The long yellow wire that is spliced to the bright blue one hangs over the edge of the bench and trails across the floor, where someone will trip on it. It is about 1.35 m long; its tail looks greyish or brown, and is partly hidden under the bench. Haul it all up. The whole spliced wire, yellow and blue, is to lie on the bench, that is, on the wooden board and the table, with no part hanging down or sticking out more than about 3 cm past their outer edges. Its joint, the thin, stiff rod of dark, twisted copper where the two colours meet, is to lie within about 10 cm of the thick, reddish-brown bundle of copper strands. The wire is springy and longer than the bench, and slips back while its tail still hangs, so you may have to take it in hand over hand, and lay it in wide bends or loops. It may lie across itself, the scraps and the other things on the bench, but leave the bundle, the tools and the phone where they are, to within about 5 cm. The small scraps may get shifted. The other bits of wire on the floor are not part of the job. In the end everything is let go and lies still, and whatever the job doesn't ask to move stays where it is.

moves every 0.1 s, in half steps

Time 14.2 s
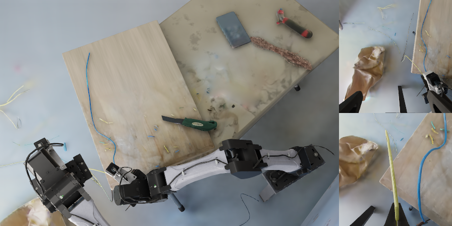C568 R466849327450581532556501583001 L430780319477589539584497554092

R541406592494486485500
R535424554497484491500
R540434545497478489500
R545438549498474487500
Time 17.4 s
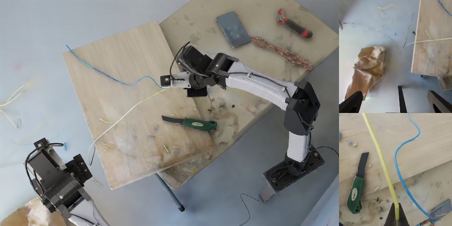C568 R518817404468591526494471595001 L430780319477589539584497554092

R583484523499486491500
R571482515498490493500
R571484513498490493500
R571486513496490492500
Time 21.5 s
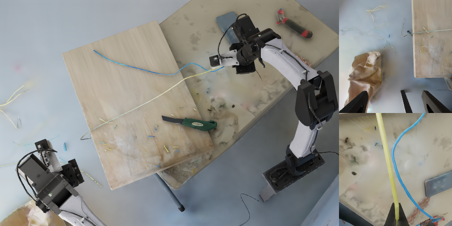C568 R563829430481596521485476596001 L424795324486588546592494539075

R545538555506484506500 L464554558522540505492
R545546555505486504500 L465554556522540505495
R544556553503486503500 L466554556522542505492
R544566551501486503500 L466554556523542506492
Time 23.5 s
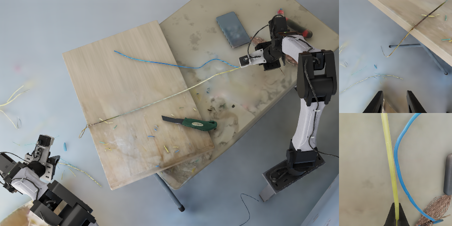C568 R589859449477595520475474593001 L404847353529572563593494464034

R497518501 L511522535514520496500
R498514499 L515526532511518493500
R499506502 L515522526511516493500
L516516522509512492500
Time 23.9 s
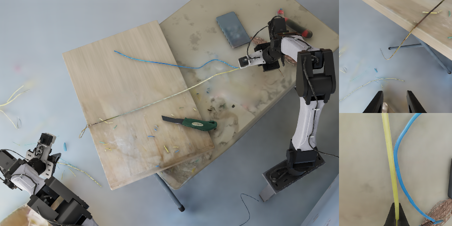C568 R589861449476595519475475594001 L404851356532571563591496459034

L516514520509512492500
L516512522509512492500
L516514522509512492500
L516514520509510492500
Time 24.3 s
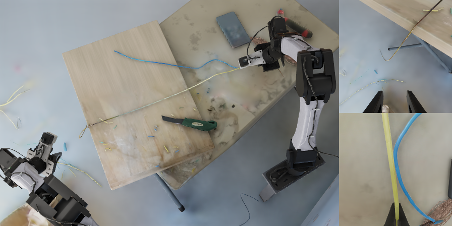C568 R589861449476595519475475594001 L404853358533570563590496456034

L516510516507510492500
L515506513507508492500
L515502511507508492500
L516502509508506490500
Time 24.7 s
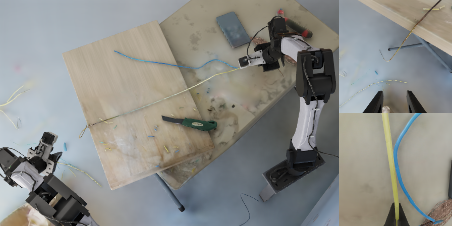C568 R589861449476595519475475594001 L404854359534570563589497455034

L516502509508506490500
L516502509506506489500
L515502507504504493500
L511500504502504494500
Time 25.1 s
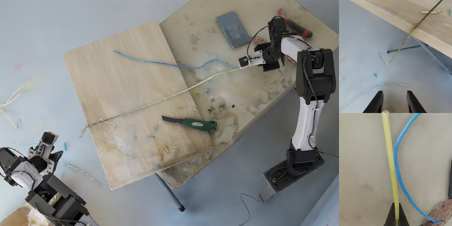C568 R589861449476595519475475594001 L405854360536567564588497454034

L510498501
L505500497
L504502495
L504502495
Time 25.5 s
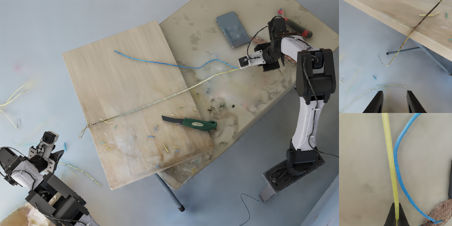C568 R589861449476595519475475594001 L406854360538566565588496452034

L501504496
hold
hold
hold
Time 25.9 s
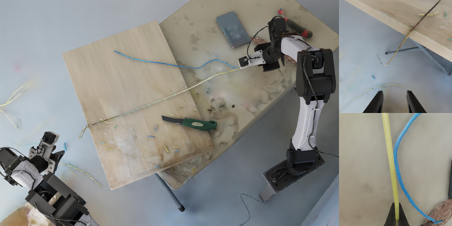C568 R589861449476595519475475594001 L406854360539566564588495453034

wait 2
L509518522505504497500
L520536542508510494500
L530552561513516492500
L525540553515514494500
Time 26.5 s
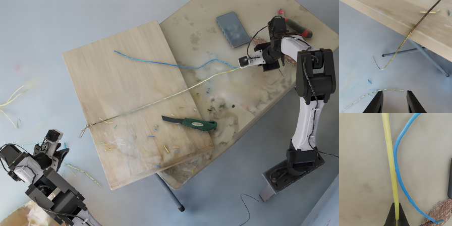C568 R589861449476595519475475594001 L410861365545564562585491448034

L524532554518514497495
L518526561520514498495
L519532570522516497500
L518526553518512497500
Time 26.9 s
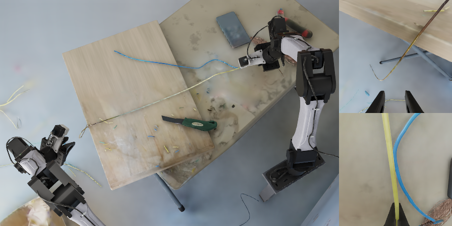C568 R589861449476595519475475594001 L413868373551559562581491442030

L525524544513510498500
L521516539513506500500
L513514542514504503500
L514514540510502501500
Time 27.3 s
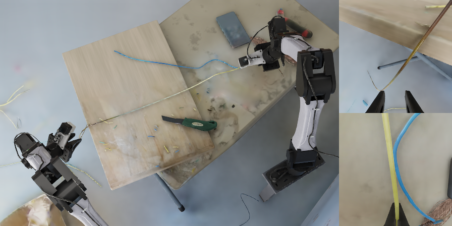C568 R589861449476595519475475594001 L418872378555556562578493438030

L511514535509500499500
L507508530506498500500
L504506527506496500500
L504504525504496499500
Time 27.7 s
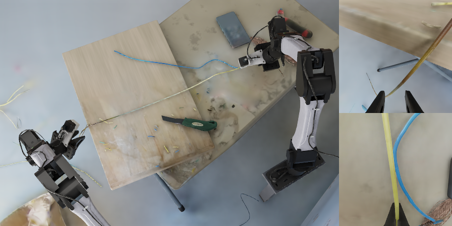C568 R589861449476595519475475594001 L420874381555555562577494437030

L507508523
L510512520
L509512518
L504508514
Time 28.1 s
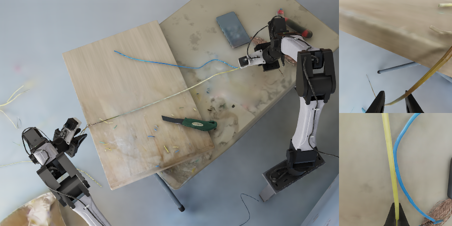C568 R589861449476595519475475594001 L421875384555555563577494437030

L501506509
L498504506503498499470
L498504506503498499470
L498504506503498499489
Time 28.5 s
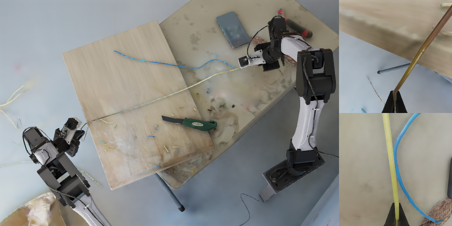C568 R589861449476595519475475594001 L421875384555555563578494437002

L498504506
L498502506
hold
hold
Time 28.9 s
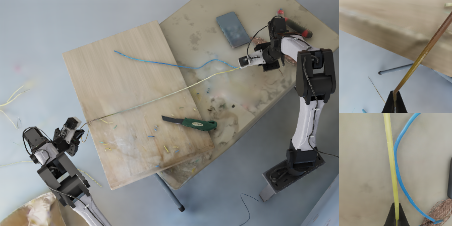C568 R589861449476595519475475594001 L421875385555554564578495438002

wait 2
L503502497
L503502497
L503502497
L503502497
L503502497
L503502497
L503502497
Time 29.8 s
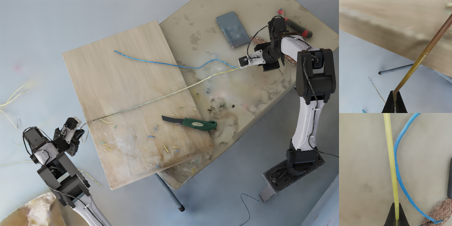C568 R589861449476595519475475594001 L421875385555554564578495438002

hold
hold
hold
hold
L492452497
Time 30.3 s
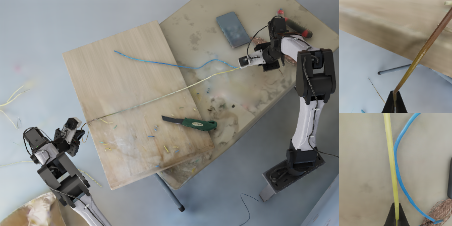C568 R589861449476595519475475594001 L421876385555554564578494438002

L489406496
L484360497
L479318499504500506499
L479338506508502509499
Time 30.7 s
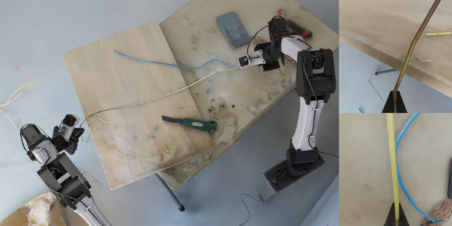C568 R589861449476595519475475594001 L422868384557554562578489438002

L489334509511502516499
L504340506510502520499
L530336510513502530499
L546332515518502542499
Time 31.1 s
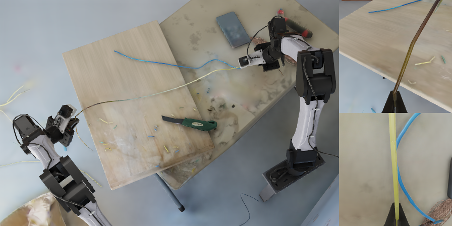C568 R589861449476595519475475594001 L423845385553555565577500437002

L566344524519504551499
L564356534523502556499
L556370535525498559499
L547374537527494559499
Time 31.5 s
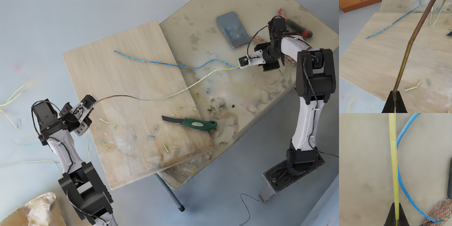C568 R589861449476595519475475594001 L437828388547559566571519432002

L540372537530492563499
L540366539532492563499
L542362537533492564499
L542358537534492562499
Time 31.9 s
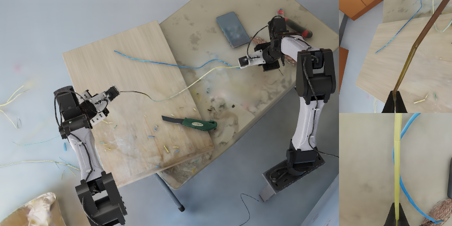C568 R589861449476595519475475594001 L450814393534562570561542433002

L546356534536492563499
L546350534540492562499
L551338538547492560499
L521354530543490548499
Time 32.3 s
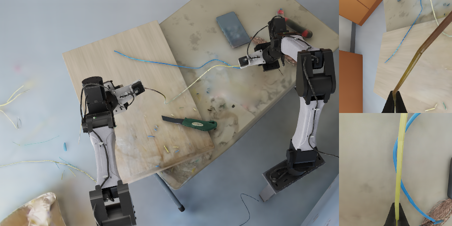C568 R589861449476595519475475594001 L466803398522562575545562436002

L523340533550490546499
L531328534555490544499
L516342528551490536499
L504358518546490528499
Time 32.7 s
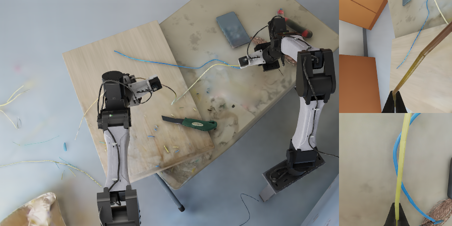C568 R589861449476595519475475594001 L474796401516557580535573441002

L512344521550490527499
L501358517545488523499
L528334522556492527499
L522346516552494522499
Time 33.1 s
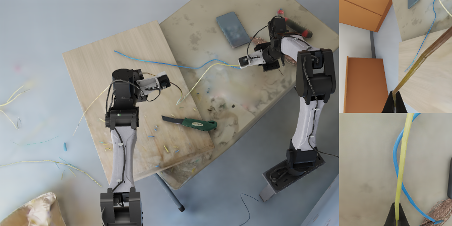C568 R589861449476595519475475594001 L480790404514551585528580448002

L503356509545490517499
L515336513553490518499
L507342511551490517499
L499352508548490514499
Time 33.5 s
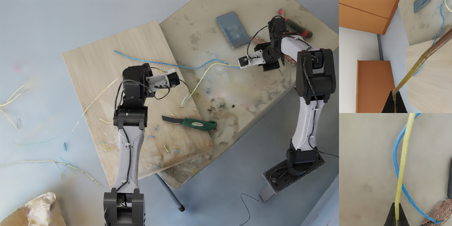C568 R589861449476595519475475594001 L486784407514544589523586454002

L524340510554494514499
L513348506551490511499
L507354504547490510499
L525340508556492510499
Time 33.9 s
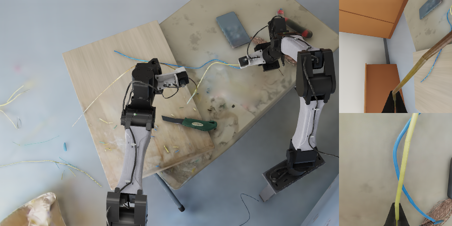C568 R589861449476595519475475594001 L492780408515538591519590460002

L511348506552490509499
L539330511563494508499
L523350508555492506499
L538340513562494504499
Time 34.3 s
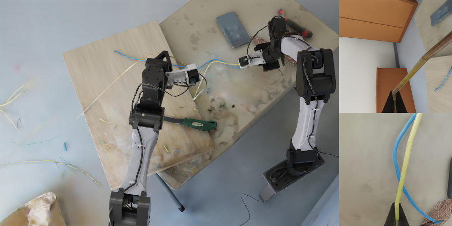C568 R589861449476595519475475594001 L501770409518524595515595473002

L551338519569496502499
L535358516561494499499
L546360515562496498499
L548358514565496494499
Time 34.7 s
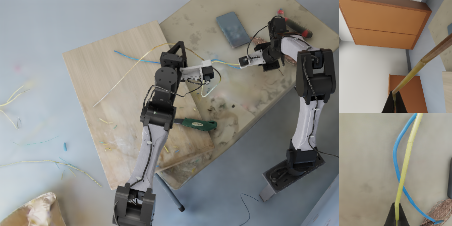C568 R589861449476595519475475594001 L511762412524509597514598488002

L560344516575498491499
L572340511578500488499
L540360501565496488499
L535356497564496485499
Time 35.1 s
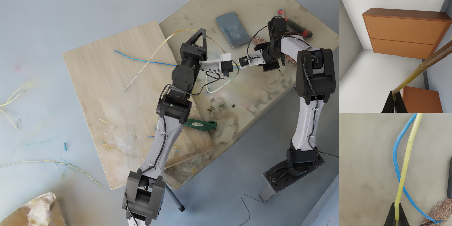C568 R589861449476595519475475594001 L527753417532485594516598510002

L538348494566496484499
L558338496573500482499
L540370488559498486499
L511404479542494489499
